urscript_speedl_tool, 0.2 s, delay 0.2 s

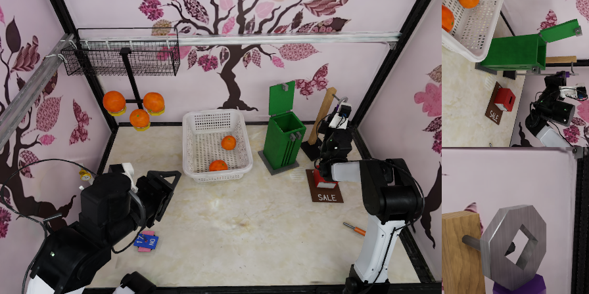R 418 616 694, 36 -22 91, 93 0 -37, 24. L -117 504 318, 47 42 78, 39 -89 24, 61. Camera 873, 0 76 65, 100 1 0

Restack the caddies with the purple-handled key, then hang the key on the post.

speedl(in_tool([-0.017, -0.019, 0.014, 0.00, 0.00, 0.00]), a=5) # right
rq_move(255) # right
speedl(in_tool([0.000, 0.000, 0.000, 0.00, 0.00, 0.00]), a=5) # left
rq_move(91) # left
